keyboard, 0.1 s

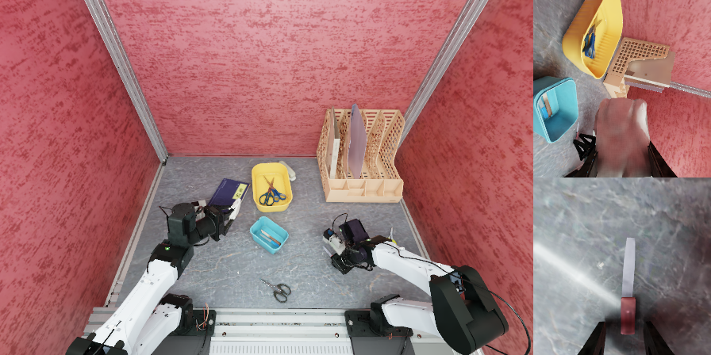R 277 871 321, -16 97 19, 80 1 60, 32. L -100 669 404, 67 32 67, 8 -93 35, 37. Camera 885, 1 77 64, 100 -2 0

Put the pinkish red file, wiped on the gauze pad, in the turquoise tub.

R> x4 L> x37
